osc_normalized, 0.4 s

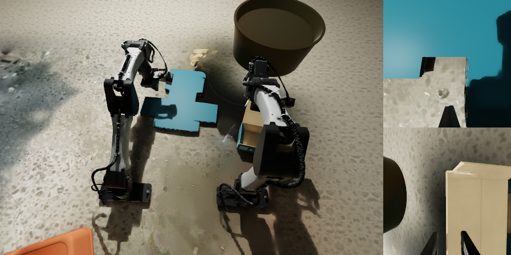R 353 -321 167, 38 -48 -79, -84 17 -51, 25. L 494 165 61, -1 -24 -97, -99 10 -1, 0. Camera -166 -41 842, 50 2 -87, 4 -100 0

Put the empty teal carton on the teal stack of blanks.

[-0.004, 0.005, 0.006, 0.006, -0.001, 0.004, 0.58, 0.006, 0.003, 0.011, -0.001, -0.012, 0.003, 1.00]
